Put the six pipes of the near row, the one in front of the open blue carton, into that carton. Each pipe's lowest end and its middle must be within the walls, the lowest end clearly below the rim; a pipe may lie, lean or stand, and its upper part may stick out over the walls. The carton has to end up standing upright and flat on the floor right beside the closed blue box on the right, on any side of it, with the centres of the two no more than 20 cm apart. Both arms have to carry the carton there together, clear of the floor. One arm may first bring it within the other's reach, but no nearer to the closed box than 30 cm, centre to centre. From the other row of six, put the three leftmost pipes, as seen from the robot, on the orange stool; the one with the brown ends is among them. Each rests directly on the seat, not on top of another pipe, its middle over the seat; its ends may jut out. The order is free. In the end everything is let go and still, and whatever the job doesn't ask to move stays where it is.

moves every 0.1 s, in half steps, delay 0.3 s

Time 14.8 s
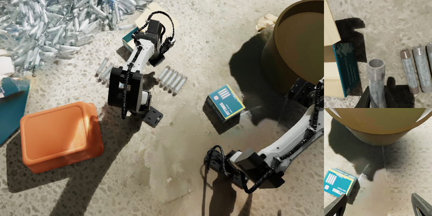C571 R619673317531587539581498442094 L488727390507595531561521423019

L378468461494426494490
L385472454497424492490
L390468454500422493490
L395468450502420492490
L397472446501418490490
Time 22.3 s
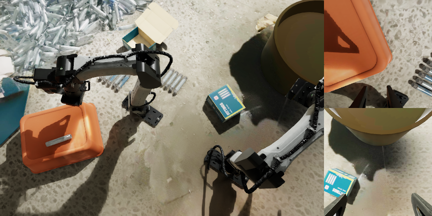C571 R619673317531587539581498442094 L412706333476597500520505598030

L555486636514568524500
L563486634517568522500
L575488630519568521500
L589488619521572520500
L595484610521574517500
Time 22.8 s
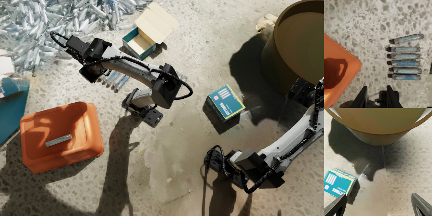C571 R619673317531587539581498442094 L427705360468593518565507576030

L602488588519574514500
L610492575519576514500
L622496553521578513500
L628496537522582512500
L632500518527582508500
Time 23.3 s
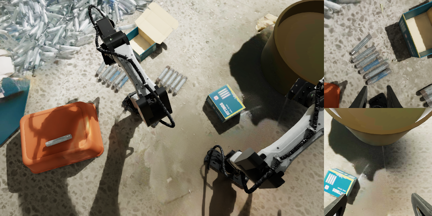C571 R619673317531587539581498442094 L453706381483591537596507526030

L636506505532584505500
L636528498531580499500
L633544498528576496500
L610574506508558497500
L589596515491542501500
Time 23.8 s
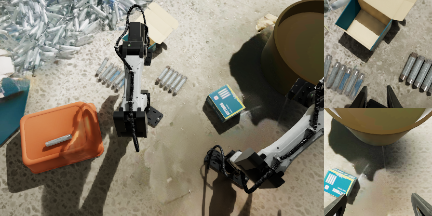C571 R619673317531587539581498442094 L478710380504589545596509475030

L559596523477522508500
L539594527469510511500
L527562530479502509500
L522540529491500504500
L522508529507500496500
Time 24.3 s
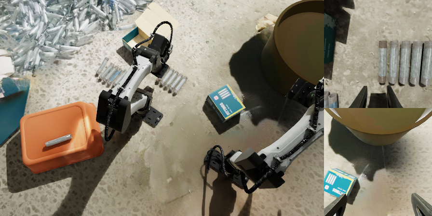C571 R619673317531587539581498442094 L495732375511597521581504441030

L523492530514502493500
L522486529518502491500
L521486527516502492500
L519486528516502492500
L519486525516502492500
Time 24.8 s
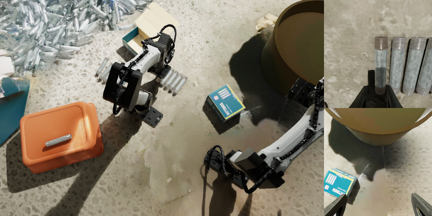C571 R619673317531587539581498442094 L495739375505599510581502442030

L519486525516502492500
L519486525516502492500
L519486525516502492500
L519486525516502492500
L516486523514502493500
L511488517511502495500
L507490510507502496500
L504494507
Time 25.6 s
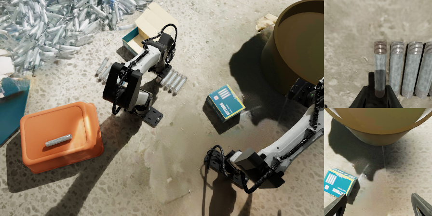C571 R619673317531587539581498442094 L496739376507599513581502442030

L504494507
L503494508
L502494506
L502494506
L502494506
L502494506
L502494506
L502494506
L502496503
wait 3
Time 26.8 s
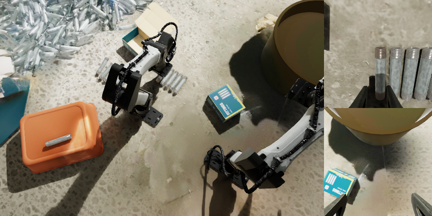C571 R619673317531587539581498442094 L497738378508598516581503442030

hold
L501512497493502504500
L504522495487504506500
L502530496482502509500
L499534496478502510500
L497532499478500510500
L493532500479498509500
L490530499481496508500
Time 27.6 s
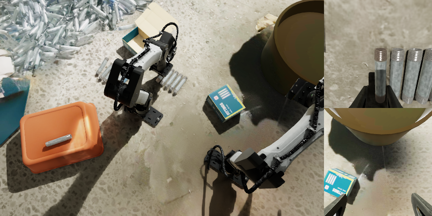C571 R619673317531587539581498442094 L497740378506599511581502441030

L488528496481494508500
L488526496485496510500
L489522495487496509500
L489516495490498507479
L488512493492498506479
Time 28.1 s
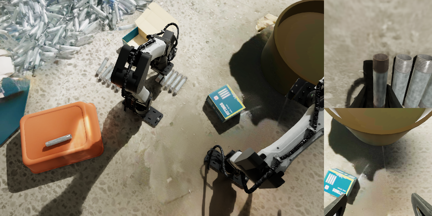C571 R619673317531587539581498442094 L498745379503600501581498442030

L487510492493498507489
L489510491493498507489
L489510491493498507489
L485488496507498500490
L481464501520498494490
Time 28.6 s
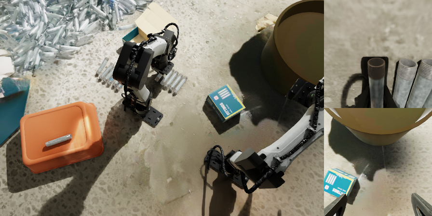C571 R619673317531587539581498442094 L498746380502600499582498442020

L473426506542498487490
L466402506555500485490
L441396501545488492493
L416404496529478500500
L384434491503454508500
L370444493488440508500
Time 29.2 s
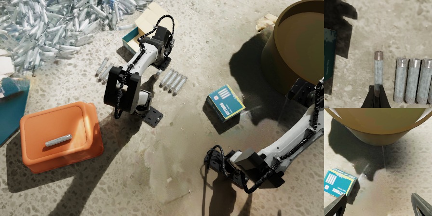C571 R619673317531587539581498442094 L496730385513595529583505445008

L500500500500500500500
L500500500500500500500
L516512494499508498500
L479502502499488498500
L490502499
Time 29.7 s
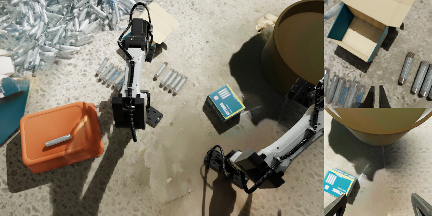C571 R619673317531587539581498442094 L480715388505590543593511466008

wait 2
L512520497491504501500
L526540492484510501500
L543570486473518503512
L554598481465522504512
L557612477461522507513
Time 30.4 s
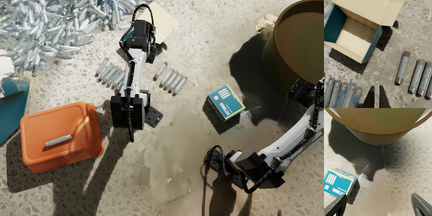C571 R619673317531587539581498442094 L481716388506590543593510465008

L555608478464520507508
L540582485474512505507
L528558488483506504500
L512538492489500502500
L504528488491498501500
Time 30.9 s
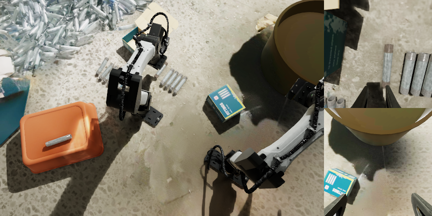C571 R619673317531587539581498442094 L492732384509598520584504447027

L497524485492496503500
L496524483491496504500
L496524483489496502500
L495524482489496502500
L495524482489496502500
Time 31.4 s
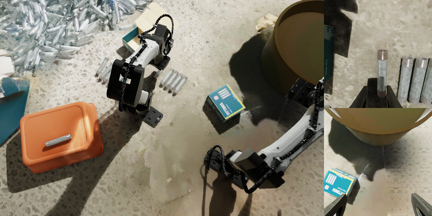C571 R619673317531587539581498442094 L495735385509598518583503444029

L495524482491496504500
L495524482491496504500
L495524482489496502500
L495524482491498504500
L495524482491498504500
L495524482491498504500
L495524482491498504500
L495524482489498502500
L496520483492496503500
L498512489494496502500
L498508494
L498506494
L498506494
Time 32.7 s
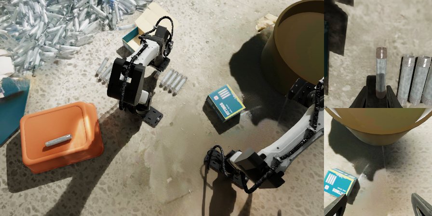C571 R619673317531587539581498442094 L495737384508598515583502445029

L497506495
L497506495
L498506494
L498506494
L497506495
L498516494491502504500
L500528493486504507500
L501534494481504508500
L501530497483504507500
L501522502484502506500
L502518506487502506500
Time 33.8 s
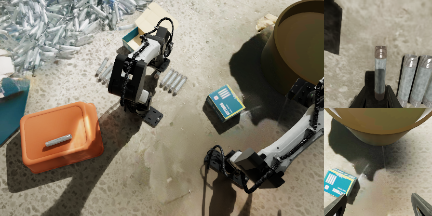C571 R619673317531587539581498442094 L495740383506599510583501445029

L504514509489502505500
L503514508491502504500
L502510506491502504500
L501508504492502503500
L500508500492502503479
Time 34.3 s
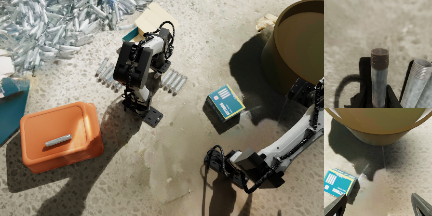C571 R619673317531587539581498442094 L494746382502600499583498445029

L499508498494502502479
L501508497496502501489
L501508497496502501489
L501508494494502502489
L501484497508502494490
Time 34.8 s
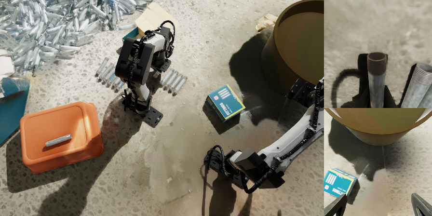C571 R619673317531587539581498442094 L494746383500600497583498445020

L502460499522502490490
L500420500544502483490
L499384503559502477490
L472370504551486483490
L441374498532472491490
L396408495509448499490
L373424501500434500490
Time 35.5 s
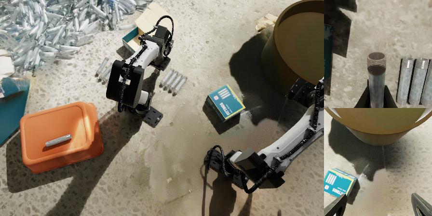C571 R619673317531587539581498442094 L495729386512595529584506446020

L359442494497424499490
L361448487497424499490
L366452479502422499490
L370456474504422499490
L373462462502420496490
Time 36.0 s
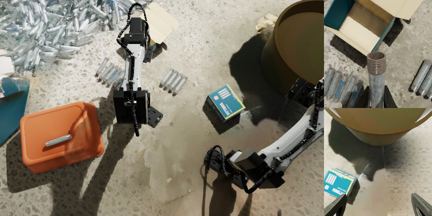C571 R619673317531587539581498442094 L469716387498593536599507490020

L375466454499420496490
L381470437501418494490
L387476421503418498490
L393482401503418501490
L399482392502422503490
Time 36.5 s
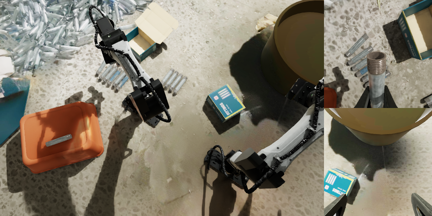C571 R619673317531587539581498442094 L445710381482593531592505540020

L404482381500424500490
L406482378496426498490
L411484374494430492490
L417486373494434487490
L426486367496438483490
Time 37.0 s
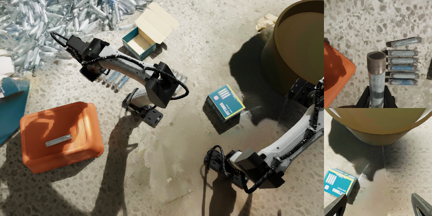C571 R619673317531587539581498442094 L423710359470594516555503584020

L431486364497438481490
L435486360499440481490
L439488363501440483490
L444490362503440486490
L444492362504438488490
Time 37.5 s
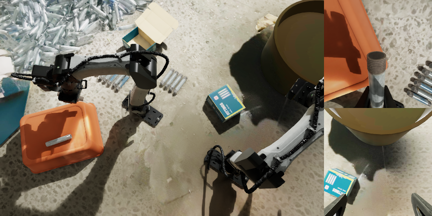C571 R619673317531587539581498442094 L404709332476597501510502600020

L461518391507450481490
L477544419509460474490
L501556461510476472490
L511554483508488473490
L514536496506494479490
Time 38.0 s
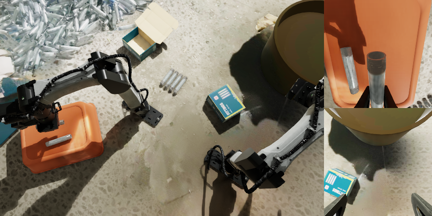C571 R619673317531587539581498442094 L388712303486599496470499595020

L512526497503496483490
L512514497501496487490
L511506495501496490490
L513502494502496492490
L513502494502496492490
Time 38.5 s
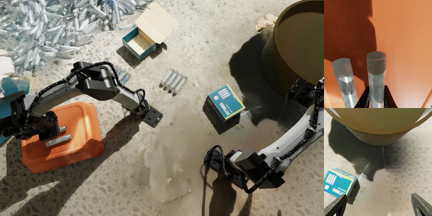C571 R619673317531587539581498442094 L388720302496600500466499594020

L512502497501496490490
L512502497501496490490
L512502497502496492490
L513502494502496492490
L512502497502496492490
L511502498502498492490
L511502498502496492490
L512502497502496492490
L512502497502496492490
L512502497502496492490
L511502498502498492490
L511502498502498492490
L511500498500498493490
L511500498500498493490
L511500498500498493490
L512500497500498493490
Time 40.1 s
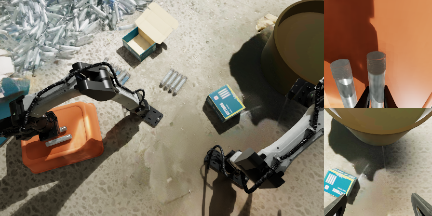C571 R619673317531587539581498442094 L388721302498600500466499594020

L512500497500498493490
L511500498500498493490
L511500498500498493490
L511500498500498493490
L512500497500498493490
L512500497500498493514
L509500496499498496510
L508500497499498496507
L508500497
L508500497
L508500497
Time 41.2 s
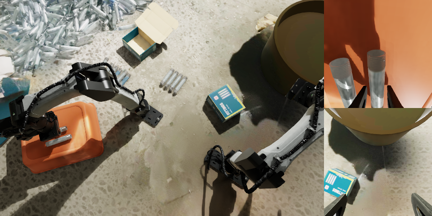C571 R619673317531587539581498442094 L389721302499600500466499594031

L507480496497498502500
L505458497494498509500
L506418501489500524500
L507380507483504540500
L530384552483522540500
L552416595486540533500
L566466631490556521500
L565494640492564517500
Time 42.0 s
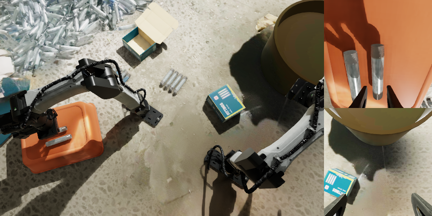C571 R619673317531587539581498442094 L390712302489599496465500594030

L558500634493564522500
L555494632494564528500
L555490632499564534500
L556490631502564535500
L562492629506566534500
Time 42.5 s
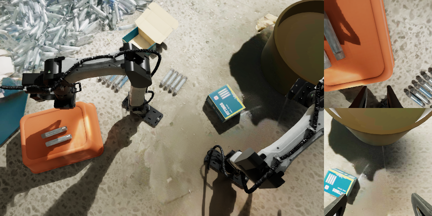C571 R619673317531587539581498442094 L405705329477597499500501600030

L564494628511566534500
L571494624514564524500
L576494620513564516500
L583494617516566513500
L593498614518566512500
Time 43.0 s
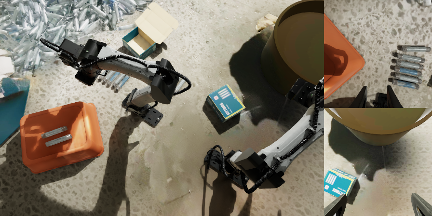C571 R619673317531587539581498442094 L423705357466593516547503588030

L604498599517570511500
L610494590516572509500
L616498569513574508500
L622502553513574508500
L624504528514576507500
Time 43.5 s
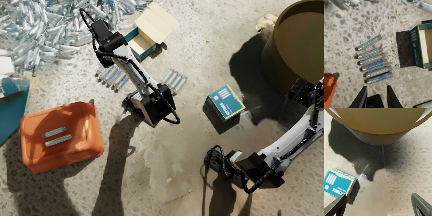C571 R619673317531587539581498442094 L445705379477590536585501552030

L628504511517578508500
L631510492522580504500
L638514480526582499500
L631536473521578496500
L626554473516574494500
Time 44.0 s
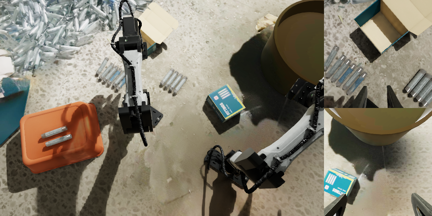C571 R619673317531587539581498442094 L472707384498589546600502500030

L604584483499558498500
L587606493486544504500
L555606507474524512500
L535600513466512518500
L524568518476504514500
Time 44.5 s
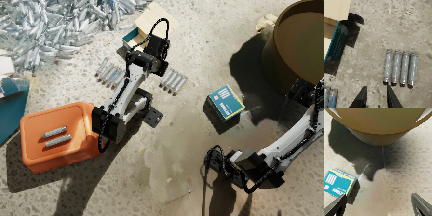C571 R619673317531587539581498442094 L497719374522589540586502449030

L520546516484502508500
L520516516
L519500518506502494500
L517492518509502492500
L516490516507502493500
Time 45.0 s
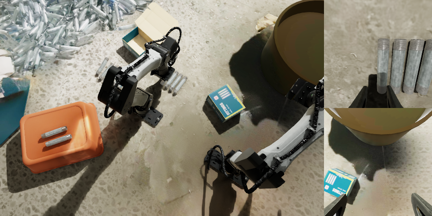C571 R619673317531587539581498442094 L500738372508599512582500443030

L516492516507502493500
L514492514507502493500
L514492514507502493500
L514490514507502493500
L514490514507502493500
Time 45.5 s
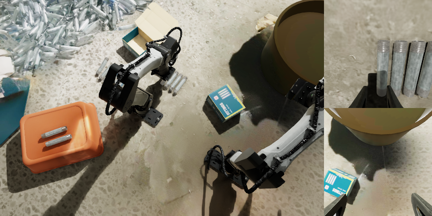C571 R619673317531587539581498442094 L500739372508599512582500443030

L514492514507502493500
L514492514507502493500
L514492514507502493500
L514492514507502493500
L514492514507502493500
L513492513507502493500
L511492509507500496500
L508494504
L505494504
L504494502
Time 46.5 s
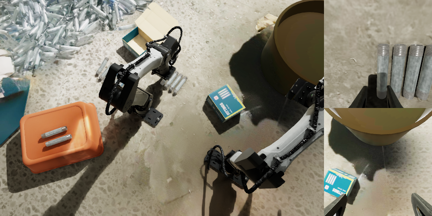C571 R619673317531587539581498442094 L501738374509599514582501443030

L504494502
L504494502
L504494502
L504494502
L504494502
L504496502
L501498502
hold
